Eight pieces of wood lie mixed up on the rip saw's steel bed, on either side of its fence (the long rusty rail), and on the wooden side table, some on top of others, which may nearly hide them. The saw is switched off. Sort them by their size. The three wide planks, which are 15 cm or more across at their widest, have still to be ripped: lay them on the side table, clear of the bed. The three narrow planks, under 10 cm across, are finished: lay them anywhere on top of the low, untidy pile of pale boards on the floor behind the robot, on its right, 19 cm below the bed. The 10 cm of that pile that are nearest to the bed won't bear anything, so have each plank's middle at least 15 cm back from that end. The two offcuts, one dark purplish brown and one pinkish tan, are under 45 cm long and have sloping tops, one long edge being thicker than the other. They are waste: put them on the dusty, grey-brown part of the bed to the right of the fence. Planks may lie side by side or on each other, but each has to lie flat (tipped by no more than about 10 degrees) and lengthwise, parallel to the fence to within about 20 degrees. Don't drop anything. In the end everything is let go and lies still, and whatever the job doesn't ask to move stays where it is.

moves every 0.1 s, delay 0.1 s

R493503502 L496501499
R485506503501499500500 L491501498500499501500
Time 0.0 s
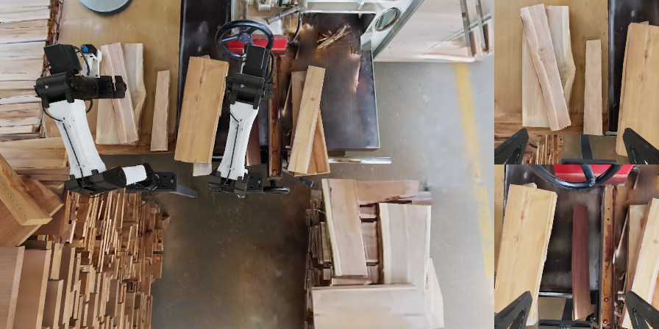C580 R501694349498588547600501503095 L389697347500588547600500500095

R475510505502499500500 L484503496501498501500
R469511506504500500500 L480503495501498501500
R466508507506501500500 L476503494502497501500
R466507509507502501500 L474501493503498502500
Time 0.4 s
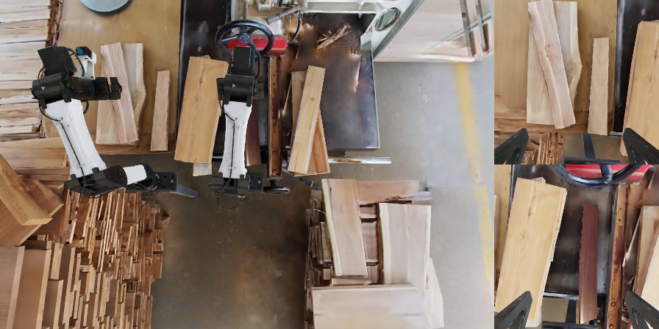C580 R492699351495589546600502508095 L383698346497589545600501504095

R466508511507503501500 L471502492504498503500
R466509512507504501500 L469501492504498503500
R466509513508504501500 L469500492504499503500
R466508513508504501500 L469500493505499503500
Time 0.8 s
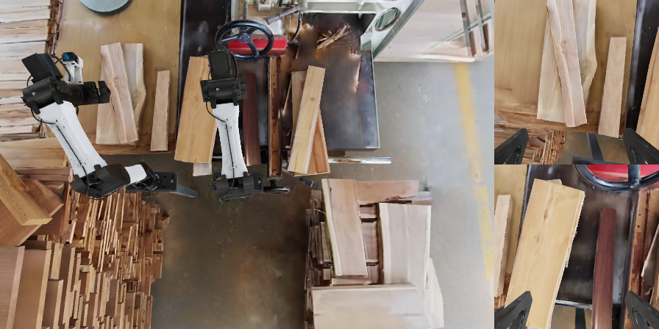C580 R477705353493587548599502512095 L371700342491588546599503512095

R466507514508504501500 L469502494504500503500
R466507515508504501500 L469503495504500503500
R465510516507504501500 L468502496504500503500
R465514516506504501500 L468504496503499503500
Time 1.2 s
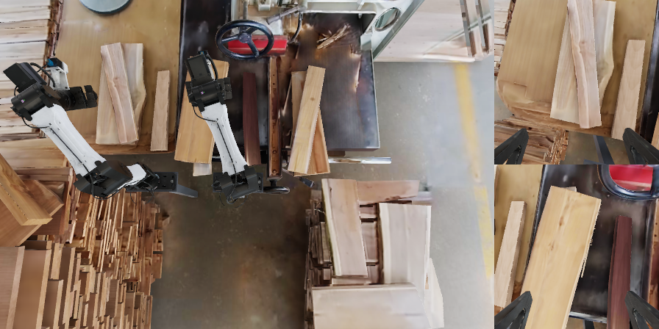C580 R466708356491585552599502514095 L361701340487587548598506516095

R465514516506504501500 L467506496503499503500
R465513516507504501500 L467506496503499503500
R464512516507504502500 L466505496503499503500
R463512515507503502500 L465505497503499503500
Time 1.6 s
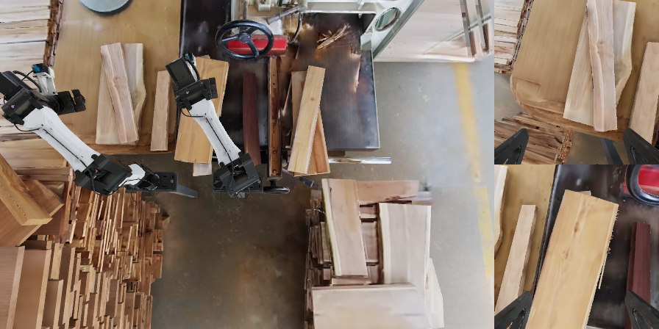C580 R452714359490583555599501515095 L348703336481586548597509522095

R463512516507503502500 L466505497503499502500
R463512515507503501500 L465504497503498503500
R463513515507503501500 L465502497504498503500
R462512515507502501500 L464501497504498504500
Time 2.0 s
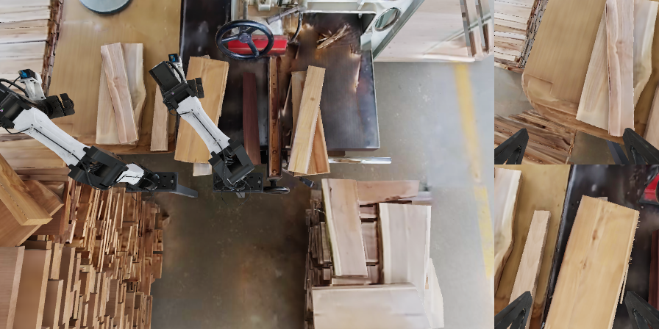C580 R441719362489581558599502516095 L339706334478585547596510527095

R462511516507502502500 L464499496504498504500
R461509516507502502500 L463498497504498505500
R460505517508502503500 L463496497504498506500
R458502518509502504500 L463496498504498506500
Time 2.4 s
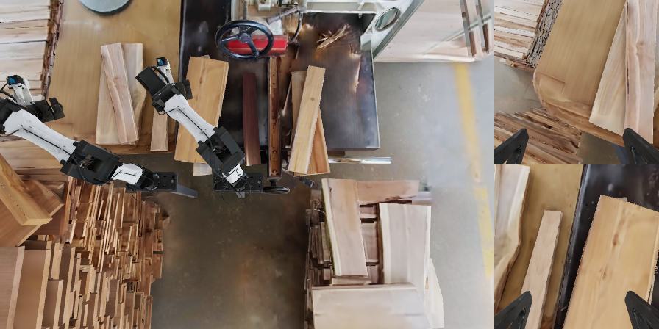C580 R429727364489580559598500518095 L328709332474585546594511532095

R458500518509502504500 L467495498504499505500
R458502518509502504500 L470495499504499505500
R457503518509501504500 L476494500504499504500
R457504517508501503500 L480494501504500504500
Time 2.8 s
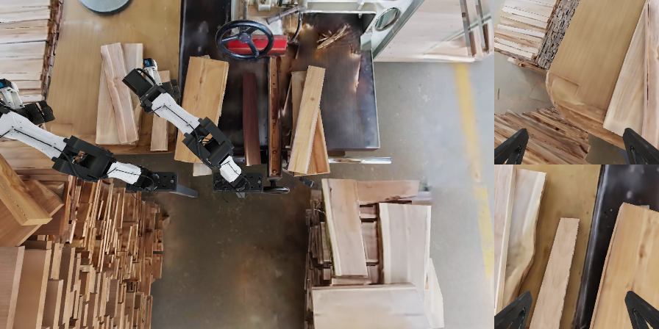C580 R416731368487577562598501520095 L318711330470583546592514536095

R457504517508501503500 L486493502504501503500
R457503516508501503500 L491493503503501503500
R458505515508501503500 L495493503503501502500
R458506515507501503500 L496493504503501502500
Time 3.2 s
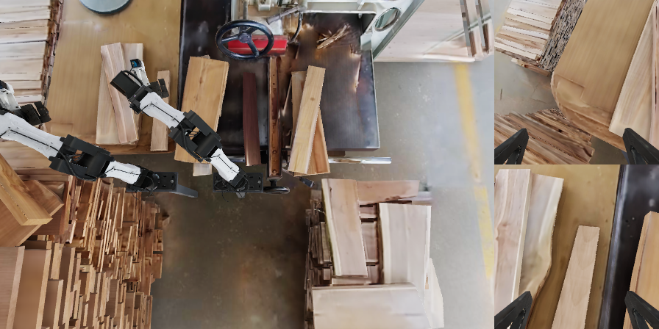C580 R403736372485574565597501522095 L315711329468582547592515537095

R458506515507501503500 L497493504502501501500
R458507515507501503500 L497493503502501501500
R458507514507501503500 L497494503
R458508513507501503500 L500498502
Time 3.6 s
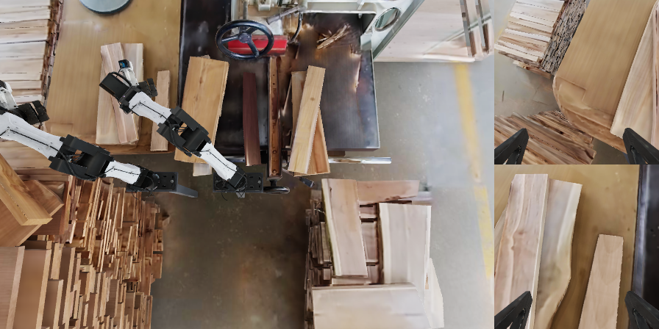C580 R388741376482571568597501524095 L314709330467581548592516537095

R458509513507501503500
R459509513507501502500
R459509513507501502500
R463509511506501502500
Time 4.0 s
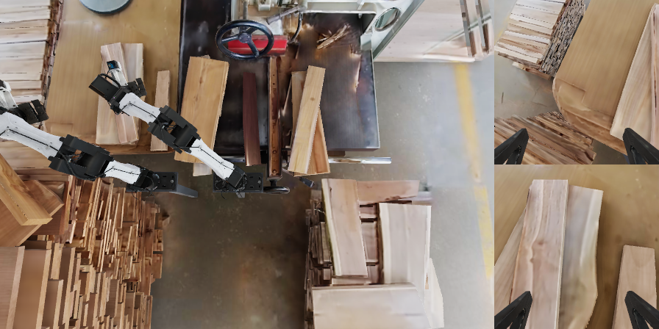C580 R375746380479567571596503526095 L314709330467581549592515536095

R474507508505501501500
R480507506504501499500
R483505506503502499500
R483505505503501499500
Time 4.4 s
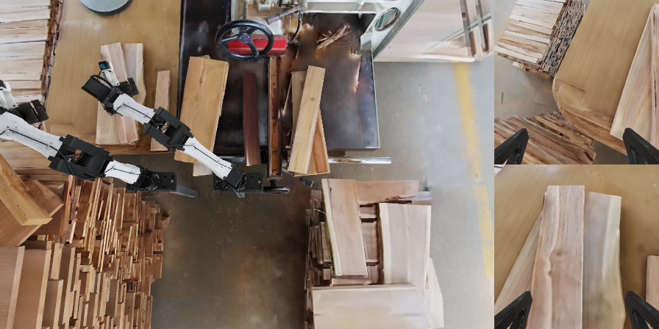C580 R367748382477565573596504527095 L314709330467581549592515536095

R486507503503501498500
R492509500502501497500
R494508500502501497500
R495507501502501497500
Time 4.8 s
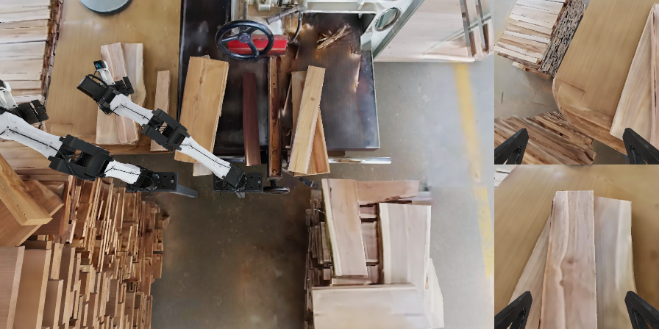C580 R362749383476563574596505528095 L314709330467581549592515536095

R493505502502501498500
R492505502502501498500
R492507501502501497500
R495507499501501497500
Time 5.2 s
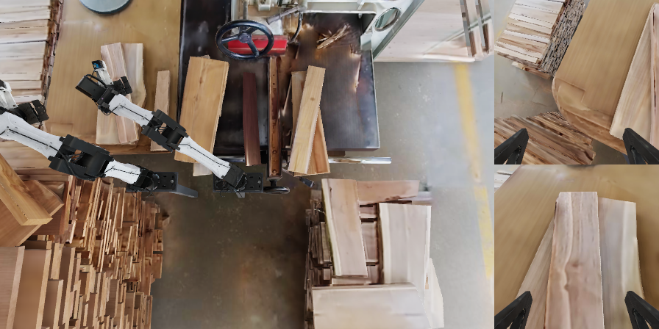C580 R359750384475562574596505528095 L314709330467581549592515536095

R498507498501501497500
R502506498501501496500
R502504499501501497500
R501504499501501497500
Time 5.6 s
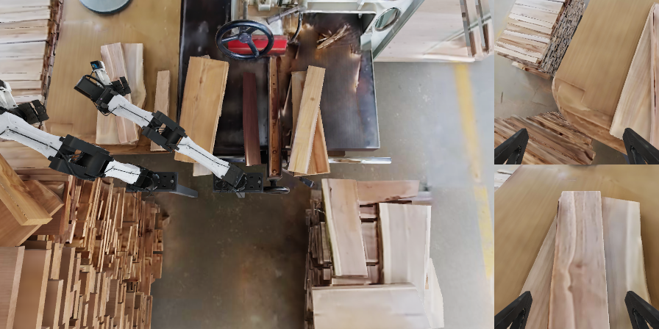C580 R358751384475562574596505528095 L314709330467581549592515536095

R501504499501501497500
R500503500
R501503499
R501502500
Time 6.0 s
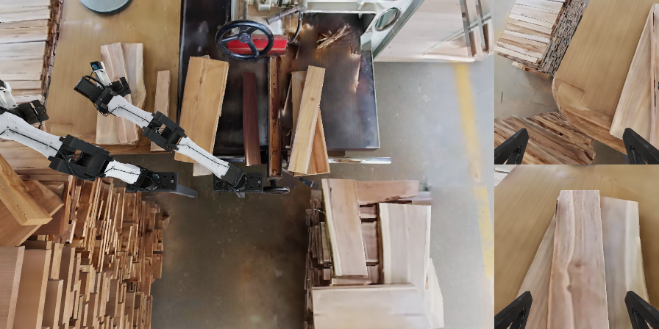C580 R358751384477562575596503527095 L314709330467581549592515536095

hold
hold
hold
hold
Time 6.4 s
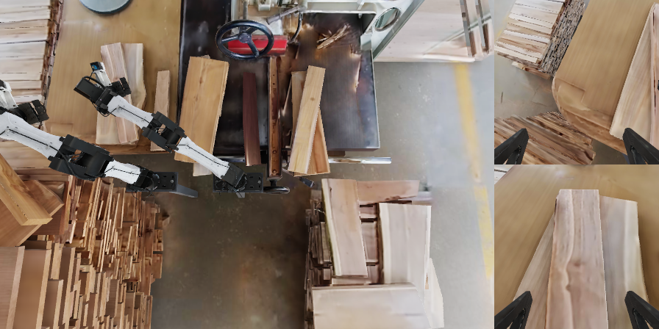C580 R359752384478562575596502527095 L314709330467581549592515536095

R498506501
R497512502500501500500
R497519502
R498521502
R498518501
R498515501
